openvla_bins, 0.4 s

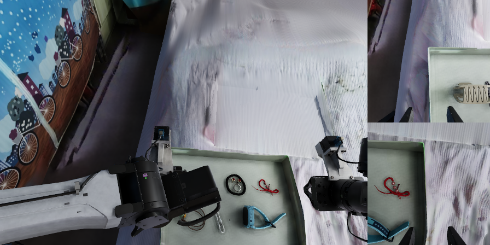R 305 156 599, -8 17 98, 100 1 8, 37. L -48 114 582, -4 -10 99, 100 5 4, 37. Camera 698, 0 -54 -84

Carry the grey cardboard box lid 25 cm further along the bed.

126 133 135 128 125 126 96 132 134 134 131 127 127 98
